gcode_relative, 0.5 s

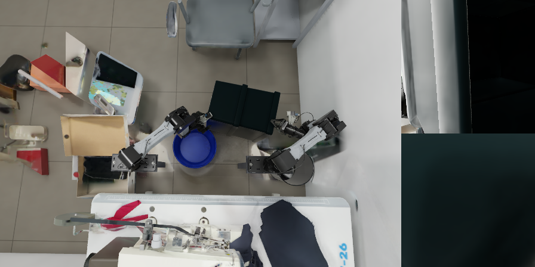R -294 30 339, -39 66 -64, 85 53 3, 89. L -265 448 415, -49 -73 -48, 15 47 -87, 73. Camera 18 -6 1705, -16 0 -99, -2 100 0

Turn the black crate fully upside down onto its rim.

T1 G91 G1 X-1.5 Y0.3 Z1.1 A0.1 B0.1 C0.0 S89.3
T2 G91 G1 X0.0 Y0.0 Z0.0 A0.0 B0.0 C0.0 S74.0
